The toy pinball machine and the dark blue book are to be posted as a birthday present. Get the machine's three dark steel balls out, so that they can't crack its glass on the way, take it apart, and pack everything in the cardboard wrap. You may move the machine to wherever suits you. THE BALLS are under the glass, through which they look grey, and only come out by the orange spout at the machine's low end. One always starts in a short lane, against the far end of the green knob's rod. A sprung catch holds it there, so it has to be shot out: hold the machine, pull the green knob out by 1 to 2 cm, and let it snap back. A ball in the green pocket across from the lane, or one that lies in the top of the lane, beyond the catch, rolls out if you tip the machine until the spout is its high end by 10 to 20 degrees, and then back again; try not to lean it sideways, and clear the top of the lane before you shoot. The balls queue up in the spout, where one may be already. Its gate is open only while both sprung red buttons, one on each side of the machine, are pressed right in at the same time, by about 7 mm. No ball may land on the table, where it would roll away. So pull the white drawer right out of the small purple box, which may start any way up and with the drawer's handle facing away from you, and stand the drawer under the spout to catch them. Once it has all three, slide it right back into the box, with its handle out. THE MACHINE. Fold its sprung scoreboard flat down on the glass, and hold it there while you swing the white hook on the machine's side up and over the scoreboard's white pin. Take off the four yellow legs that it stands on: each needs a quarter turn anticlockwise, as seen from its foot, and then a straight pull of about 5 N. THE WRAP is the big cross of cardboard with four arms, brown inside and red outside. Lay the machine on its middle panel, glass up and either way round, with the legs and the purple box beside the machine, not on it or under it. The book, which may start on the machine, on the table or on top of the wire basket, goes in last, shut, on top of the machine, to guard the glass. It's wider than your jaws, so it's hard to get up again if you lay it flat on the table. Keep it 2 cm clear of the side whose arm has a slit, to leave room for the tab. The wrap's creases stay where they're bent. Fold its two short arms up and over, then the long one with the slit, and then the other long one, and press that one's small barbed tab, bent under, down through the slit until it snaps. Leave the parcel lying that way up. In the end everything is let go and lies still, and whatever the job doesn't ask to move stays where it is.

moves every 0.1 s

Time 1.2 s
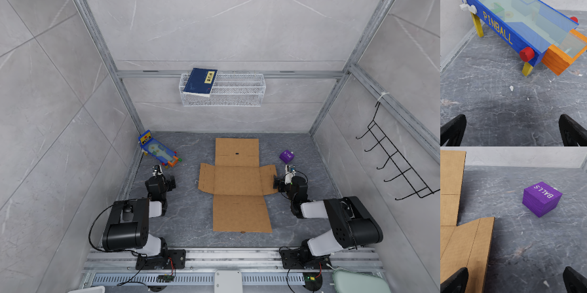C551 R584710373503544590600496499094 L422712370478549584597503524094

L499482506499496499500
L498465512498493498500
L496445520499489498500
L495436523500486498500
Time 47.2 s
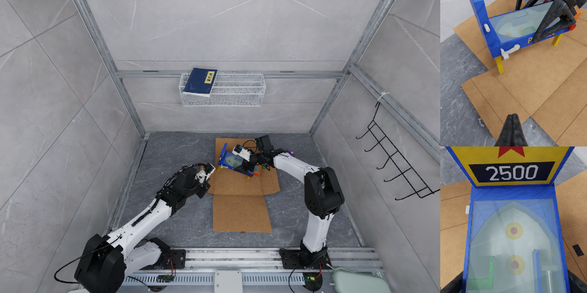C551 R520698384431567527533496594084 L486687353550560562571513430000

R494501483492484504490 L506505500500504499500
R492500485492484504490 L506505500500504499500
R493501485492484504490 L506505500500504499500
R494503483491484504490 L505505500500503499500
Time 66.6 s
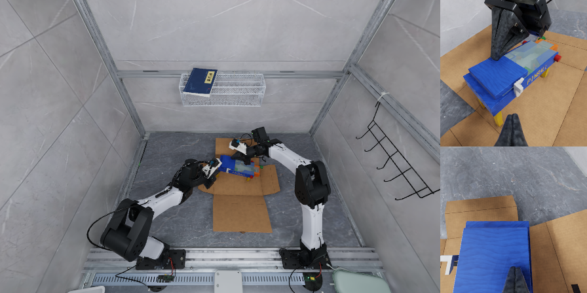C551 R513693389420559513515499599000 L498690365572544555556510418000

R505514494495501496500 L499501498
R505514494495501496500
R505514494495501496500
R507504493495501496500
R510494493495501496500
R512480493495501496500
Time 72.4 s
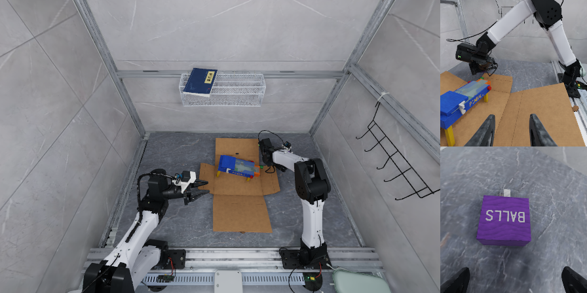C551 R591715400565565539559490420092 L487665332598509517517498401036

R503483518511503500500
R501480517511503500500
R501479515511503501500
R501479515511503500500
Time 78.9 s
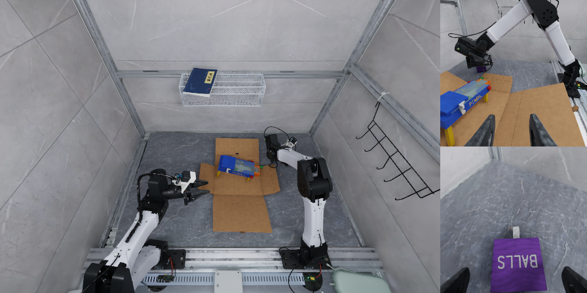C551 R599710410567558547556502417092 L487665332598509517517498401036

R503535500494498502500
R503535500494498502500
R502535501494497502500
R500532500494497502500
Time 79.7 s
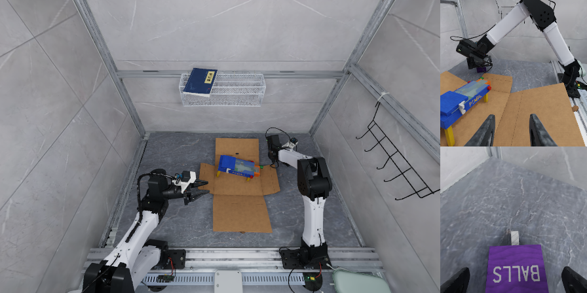C551 R601713411567558546556502417092 L487665332598509517517498401036

R496527497495498502500
R496527497495498502500
R496527497495498502500
R496527497494498502500
R496527497494498502500
R496525496495498502500
R496519497496498502500
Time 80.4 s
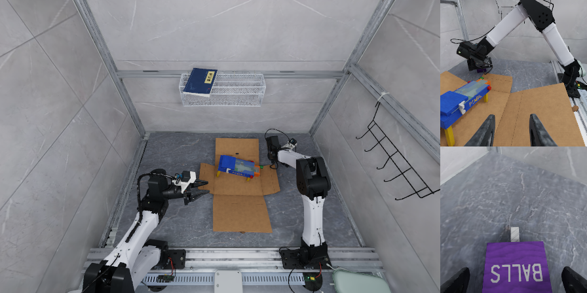C551 R601715411567559546556500417092 L487665332598509517517498401036

R497516497497498502500
R497516497496498502500
R497516497496498502500
R497516497496498502500
R497516497496499502500
R497516497496499502500
R497516497496499502500
R497516497496498502500
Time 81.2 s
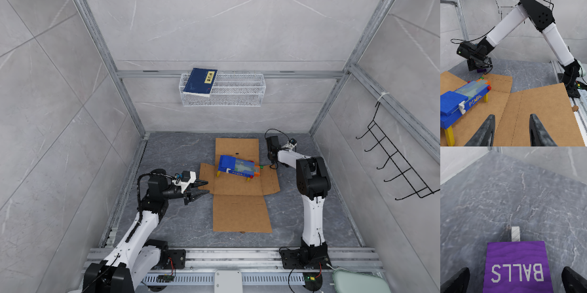C551 R601716411567559546556501417092 L487665332598509517517498401036

R497516497496498502500
R498514497497499502500
R498513497497499501500
R498513496497499501500
R499513496497499501500
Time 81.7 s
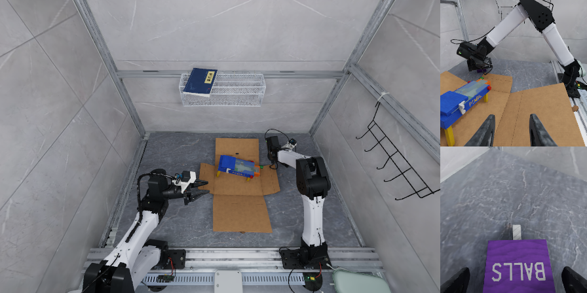C551 R600716411566560546557501418092 L487665332598509517517498401036

R499513496497499501460
R499513496497499501460
R499513497497499501472
R498513497497499501488
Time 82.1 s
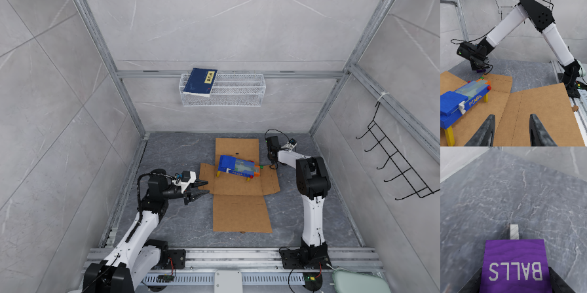C551 R600716411566560546557501418058 L487665332598509517517498401036

R498512497497499501488
R499513497497499501488
R498500497497499501490
R498487497497499501490
R496472495497497501490
R494459493497495501490
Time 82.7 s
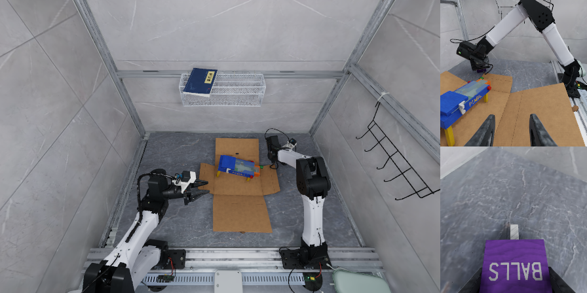C551 R600716411566561545557499418058 L487665332598509517517498401036

R492450493499494501490
R485446490501487500490
R478450485501481500490
R471459480500475500490
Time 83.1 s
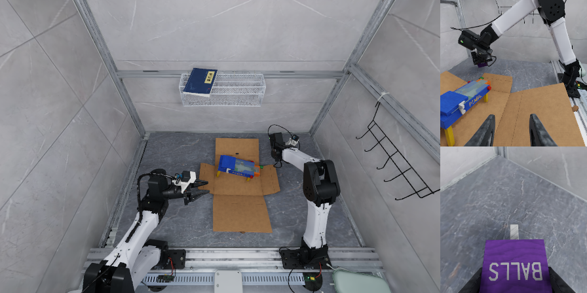C551 R598704405560563549566495425058 L487665332598509517517498401036

R465464482500472500490
R463466486501471500490
R463465487502471501490
R463465487503471501490
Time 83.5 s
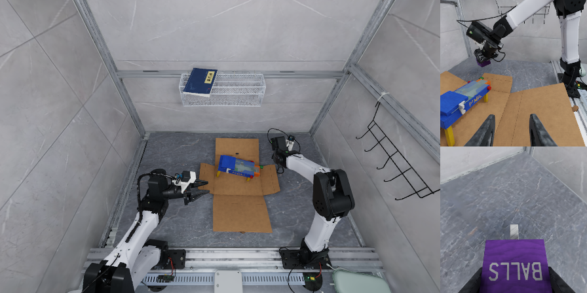C551 R590699399548565559581492442058 L487665332598509517517498401036

R463465486503470501490
R462465485503470501490
R462466484503470501490
R462468483503469501490
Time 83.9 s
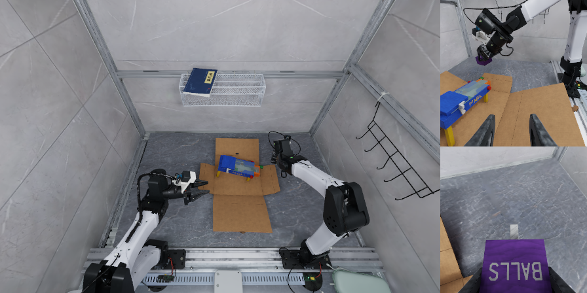C551 R581692392530567568594492466058 L487665332598509517517498401036

R462470482502469501490
R461472481502469501490
R461473479501469501490
R461476476500469501490
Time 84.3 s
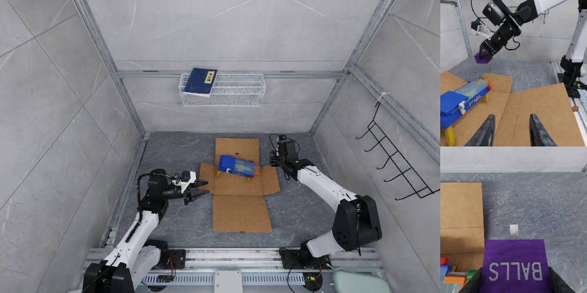C551 R571684386508567574600493496058 L487665332598509517517498401036

R462478474499469501490
R461480473499469501490
R461481471498468501490
R461481470498468501490
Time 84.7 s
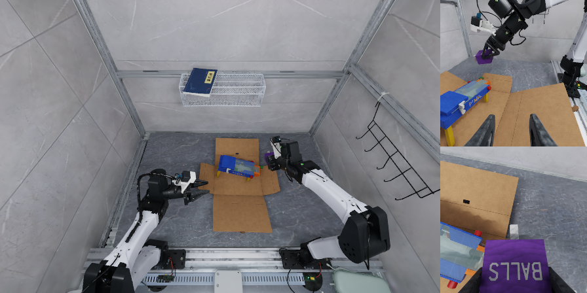C551 R562680379488570571597493523058 L487665332598509517517498401036

R462479470499468501490
R461475471500468501490
R460470472502468502490
R460469472502468503490
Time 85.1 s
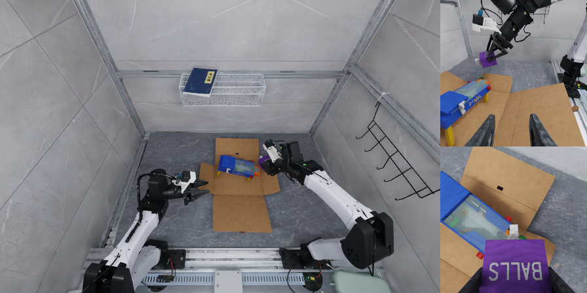C551 R553678371471573562587493549058 L487665332598509517517498401036

R461470471502468503490
R462472469501468503490
R462474468500468503490
R462476467500468503490
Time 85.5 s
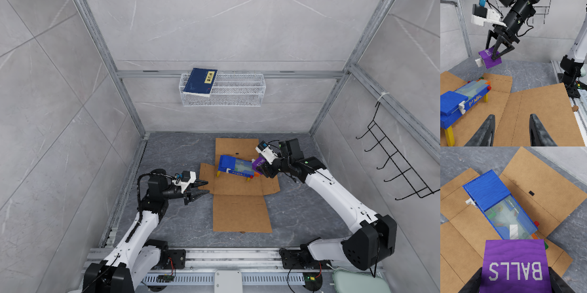C551 R544672364455573551570494571058 L487665332598509517517498401036

R462478467499468503490
R462483466498468503490
R463486466497468502490
R464488465496468502490
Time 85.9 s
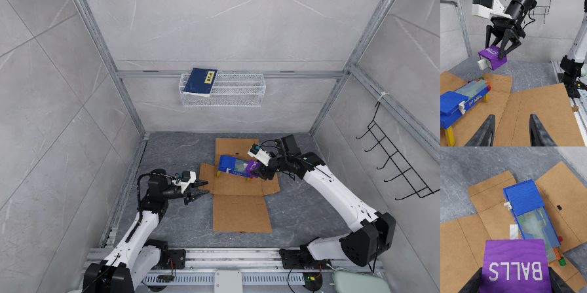C551 R534668357443574536548495587058 L487665332598509517517498401036

R465487464496468502490
R465487463496468503490
R466487462496468503490
R476490469496476503490
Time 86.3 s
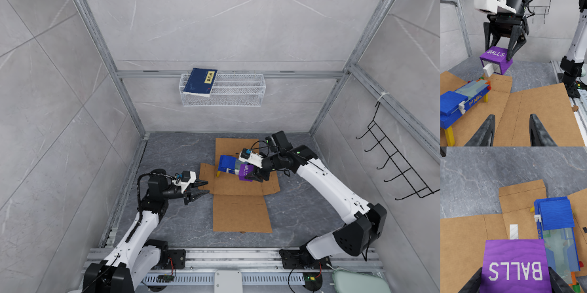C551 R525666350437576518523497597058 L487665332598509517517498401036

R478490471496478503490 L506500501
R481491471496479503490 L511501502
R478490472496479504490 L513501504
R483492476496483504490 L510500505
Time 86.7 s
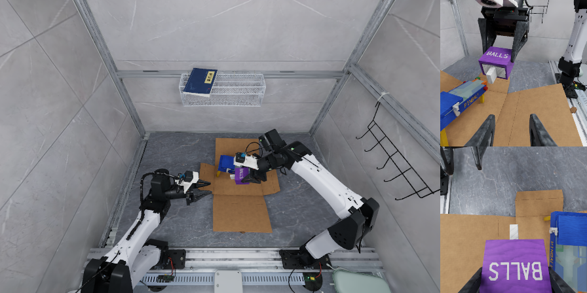C551 R520665345436576506506497600058 L490666331598510515515496401036

R486492477495486504490 L507498506502498500500
R487492479495487504490 L507497506503497500500
R486491479495487504490 L507497505503498500500
R486492479495487504490 L507497505503498500500
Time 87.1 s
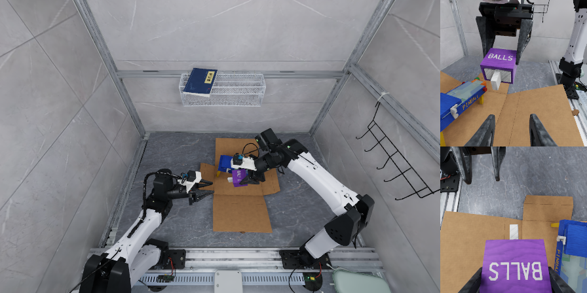C551 R517664343436577499497498600058 L492667332598510515515496401036

R487492480495488504490 L507497506502498500500
R488492480495489504490 L507497506502498499500
R488492480495489504490 L507496505503498499500
R490492482495491504490 L504495505504497499500
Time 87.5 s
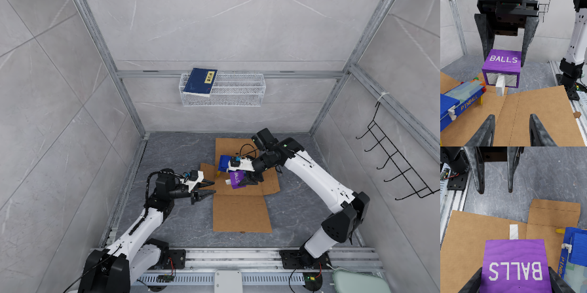C551 R515664341436577494490499599058 L494667332598510514515495401036

R492492484495493504490 L503495504503497499500
R494493486495495504490 L501496504503498500500
R494493486495495504490 L501496503503498500500
R494493487495495504490 L501496503503498500500
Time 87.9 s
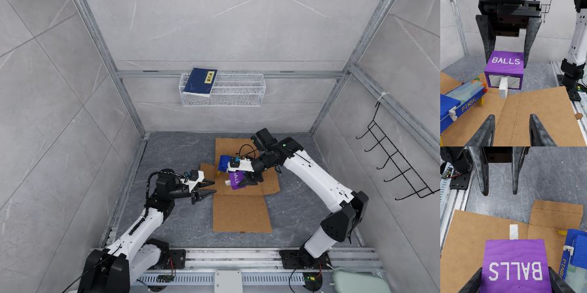C551 R515664340437577493488499599058 L494667333598510515516495401036

R494493487495496504490 L501496503503498500500
R493492487495496504490 L501496503503499500500
R493492487496496504490 L501496502
R494492487496496504490 L501496502
R494493488495496504490 L501496502
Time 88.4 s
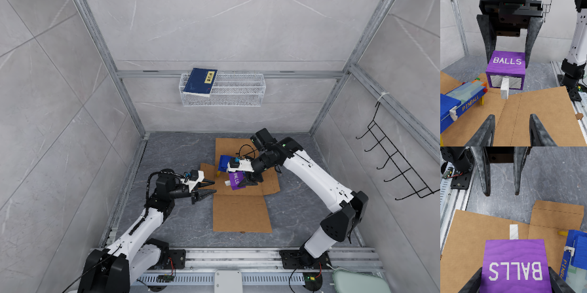C551 R515664340437577493487499599058 L494667333598510516516495401036

R494493488495496504490 L501496502
R494493488495496504490 L501496502
R494493488496496504490 L501496502
R494492489496496504490 L501496502
R494492489496496504490 L501496502
R494493489496496504490 L501496502
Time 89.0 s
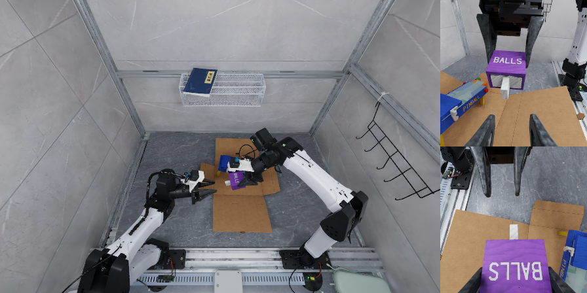C551 R515664340437577493487499599058 L494667333598510516517496401036

R494493488495497504490 L501496501
R495494488495497504490 L500496501
R495494488495497504490 L500496501
R495494488495496504490 L500496501
R495494488495496504490 L500496501
R494494488495496504490 L500496501
R495493488495497504490 L500496501
R495494488495497504490 L500496501
R495494488495497504490 L500496501
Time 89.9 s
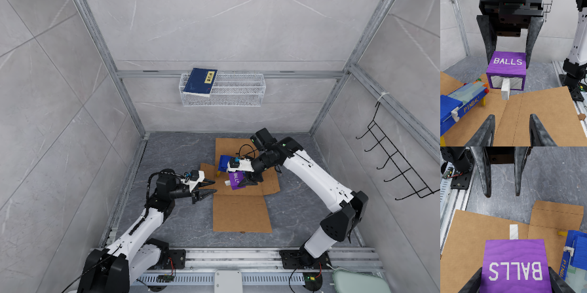C551 R515664340437577493487499599058 L494667333598510516517497401036

R494494488495496504490 L500497501
R495494488495496504490
R495494488495497504490
R494493488495497504490
R495494488495497504490
R495494488495496504490
R495494488495496504490
R494493488495497504490
R495494488495497504490
R495494488495497504490
R495494488495496504490
R495494488495497504490
R495494488495497504490
R495494488495497504490
R495494488495497504490
R495494488495497504490
R495494488495496504490
R494494488495496504490
R495494488495497504490
R495494488495497504490
R495494488495497504490
R494494488495497504490
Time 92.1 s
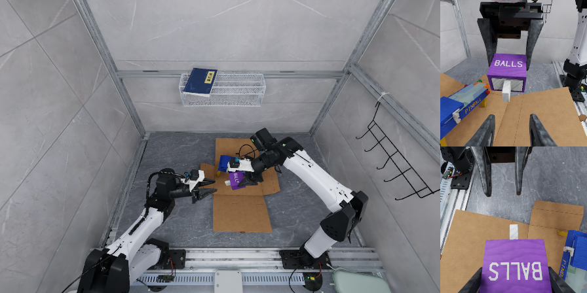C551 R515664340436577492487499599058 L495666333598510517517498401036

R494494488495497504490
R495494489496497504490
R496495490496497503490
R496495490496497503490
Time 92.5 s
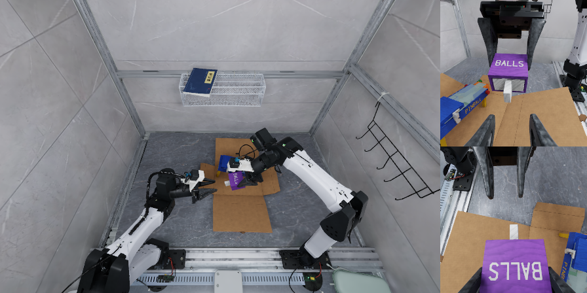C551 R514663339436576492486500599058 L495666333598510517517498401036

R496495491496497503490
R496495491496498503490
R496495491496498503490
R496495491496498503490
R496495491497497503490
R497495491497498503490
R497495491497498503490
R496495491496498503490
R496495491497497503490
R497495491497498503490
R497495491497498503490
R497495491496498503490
R496495491497498503490
R496495491497498503490
R497495491497498503490
R497495491497498503490
R497495491497498503490
R497495491497498503490
R497495491497498503490
R497496492497498502490
R498497493497498501490
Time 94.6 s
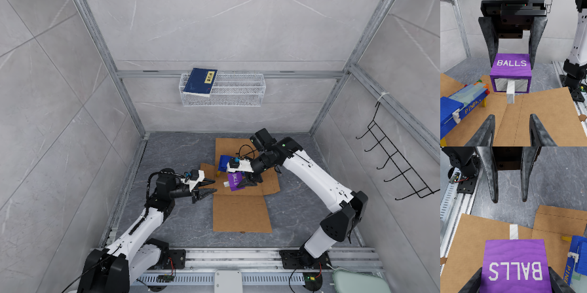C551 R514663338434575489485501599058 L495666333598510516517498401036

R500498495
R500498497
R500497499
R499497499
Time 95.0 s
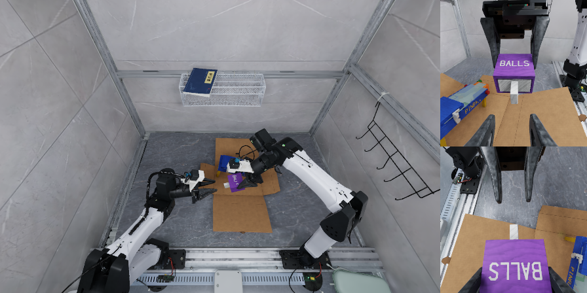C551 R514663337435575488485503599058 L495666333598510516517498401036

R499497500
R499498500
R499497500
R499497500
R499497500
R499498500
R499497500
R499498501
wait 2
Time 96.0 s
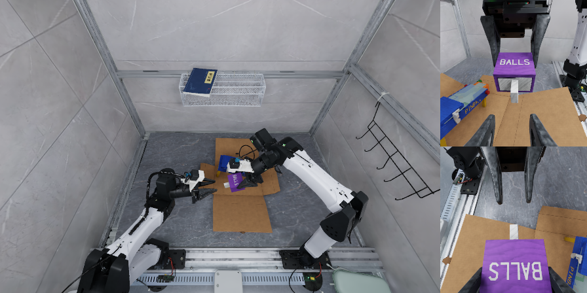C551 R514662337434574488484503599058 L495666333598510516517498401036

hold
hold
hold
hold
hold
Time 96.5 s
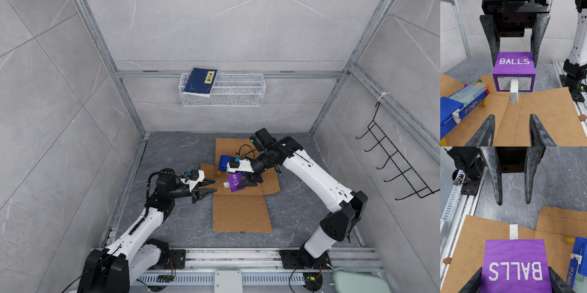C551 R513662337434574487484503599058 L495666333598510516517498401036

hold
hold
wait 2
L508502501500500498500
L517503502500500497500
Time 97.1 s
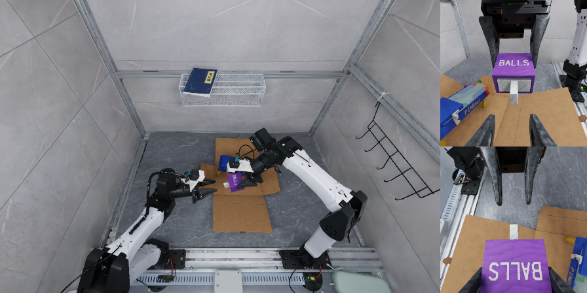C551 R513662337434574487484503599058 L495666333598509516516498401036

L515503502500500497500
L514504504500498497500
L512505505500496498500
L513507505500496498500
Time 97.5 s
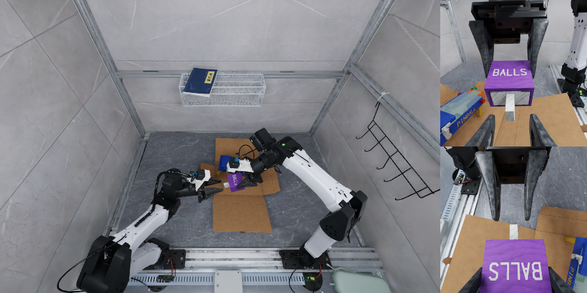C551 R513662337434574487484503599058 L501665333599506513513498401036

L508507504499496499500
L506507505499496499500
L506506505499496499500
L508506504499497500500
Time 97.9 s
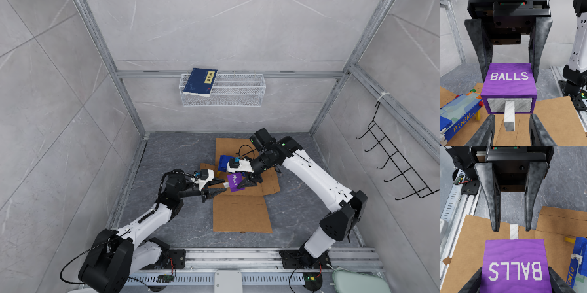C551 R513662337434574487484503599058 L504666334599506513513498401036

L508506504499497500500
L507504504500497500500
L506502505501497500500
L504500505501497499500
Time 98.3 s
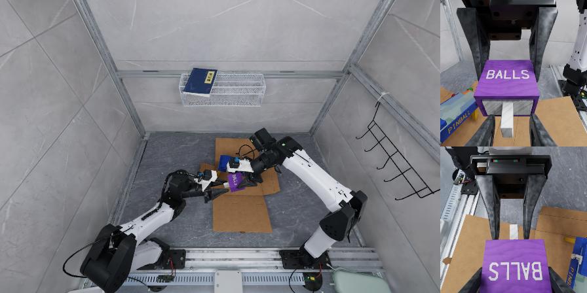C551 R513662337434574487484503599058 L507668334599507513513496401036

L502498504502497499500
L501497504502497499465
L500497503502497499465
L500497503501497499486
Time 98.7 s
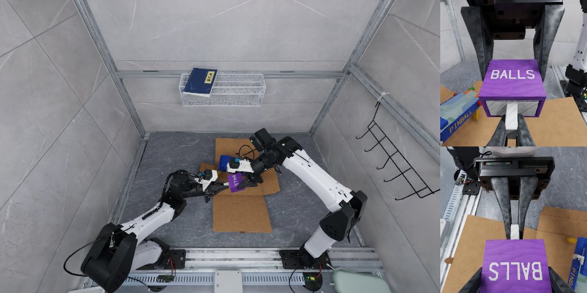C551 R513662336434574486484504599058 L507668335599507514515496401009

L500497501501498499492
L500497501502498499492
L500497501502498499492
L500497502
L500497502
L500497501
L500497501
L500497501
L500497501
L500497501
L500497501
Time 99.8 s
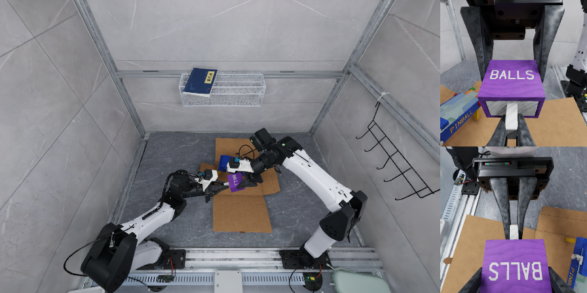C551 R513662337434574487484503599058 L507668335599507515515496401010

L500497501
L500498501
L500498500
L500498500
L499498500
L499498500
L500498500
L500498500
L499498500
L499498500
L500498500
L500498500
L500498500
L499498500
L499498500
L500498500
L500498500
R500500499500500500535 L500498500
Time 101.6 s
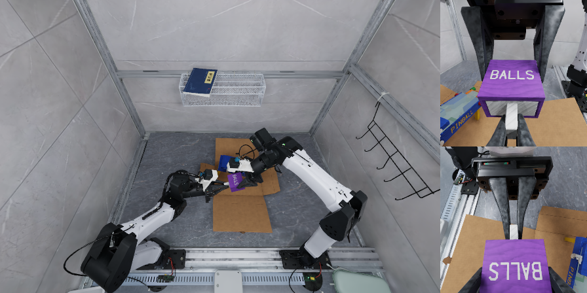C551 R514662337434574487484503599058 L507668335599507515516496401010

R500500499500500500535 L500498500
R500501499500500500523
R502501497
R502502496
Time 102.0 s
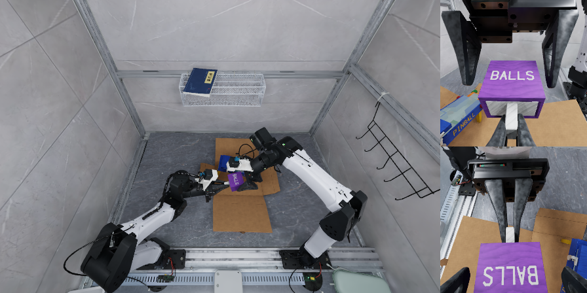C551 R513662338433574489484501599091 L507667335599506516516498401010

R503502496 L499502499
R502503495497500504500 L499502499
R502504495496500510500 L499502499
R502504494494500515500 L499502499
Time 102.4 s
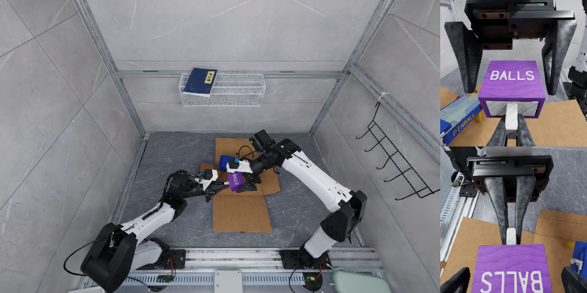C551 R512665337431571487483503599091 L507667335599505516516498401010

R501498495495500518500 L499502499
R499492497496500521500 L499502499
R497491496496499522500
R497492496495499522500
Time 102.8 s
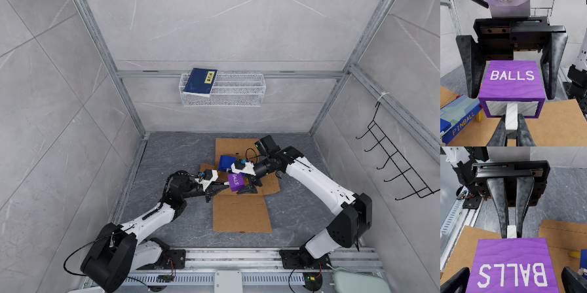C551 R513666337421560485484503599091 L507668335599506516516498401010

R498491496495499522500
R498491496495499522500
R498489496495499523500
R499488497497499517500
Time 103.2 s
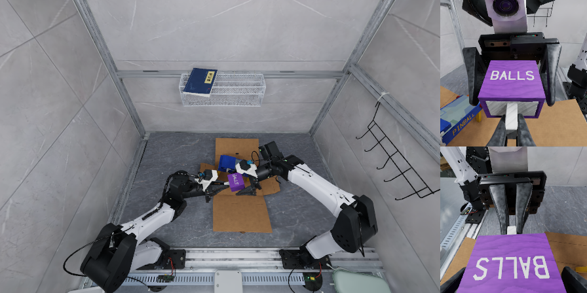C551 R512668337411543483483505598091 L507667335599506516516498401010

R500487498498499512500
R500486498500499507500
R502491496499500504500
R504494495498500503460
